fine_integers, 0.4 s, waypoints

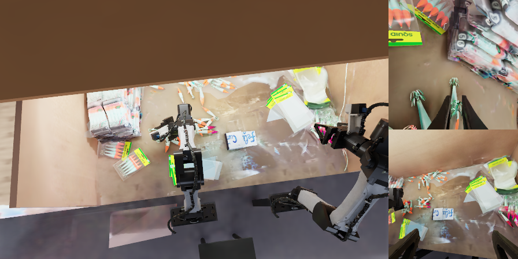R 232 -254 414, 72 20 -66, 1 -96 -28, 93. L 399 353 61, 19 80 -57, 86 15 49, 16. Camera 37 226 1239, 28 -4 -96, -13 -99 0
23241,-25368,41375,-26392,1525,-11257,9317,39871,35301,6092,-14000,-21175,-12391,1623

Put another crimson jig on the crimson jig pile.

23197,-25337,41359,-26389,1436,-11296,9320,39928,35544,10732,-13394,-18721,-15225,0
